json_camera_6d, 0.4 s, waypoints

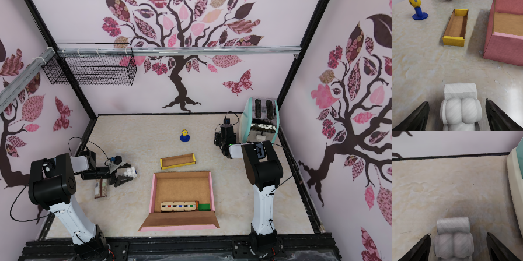R 154 31 1079, 1 -24 97, 100 2 -1, 69. L -324 201 937, 83 9 56, 34 72 -61, 71. Camera 879, 0 -65 -76
{"right": {"position": [0.154, 0.031, 1.079], "rotation": [0.017, -0.971, -0.238, 1.000, 0.019, -0.006], "gripper": 0.069}, "left": {"position": [-0.324, 0.201, 0.937], "rotation": [0.454, -0.691, -0.563, 0.337, 0.718, -0.610], "gripper": 0.071}}

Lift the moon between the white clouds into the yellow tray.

{"right": {"position": [0.151, 0.030, 1.083], "rotation": [0.008, -0.972, -0.235, 1.000, 0.008, 0.004], "gripper": 0.070}, "left": {"position": [-0.323, 0.203, 0.935], "rotation": [0.447, -0.701, -0.555, 0.339, 0.707, -0.621], "gripper": 0.070}}
